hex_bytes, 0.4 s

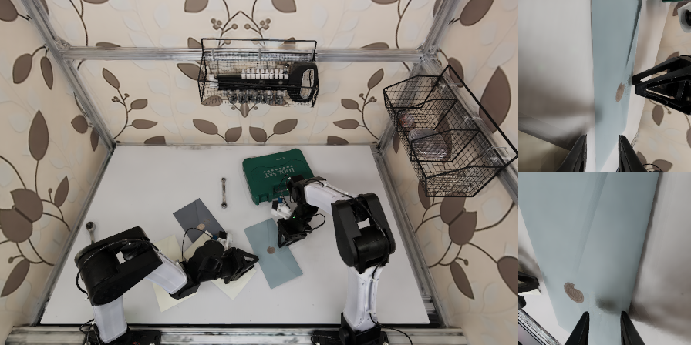R 83 864 409, -36 90 -26, 82 44 38, 27. L -18 865 347, 80 49 35, 44 -87 21, 28. Camera 887, 0 78 63, 100 0 0

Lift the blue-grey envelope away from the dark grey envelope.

80081A84380F7B881DB667FD7E280D800800800B55
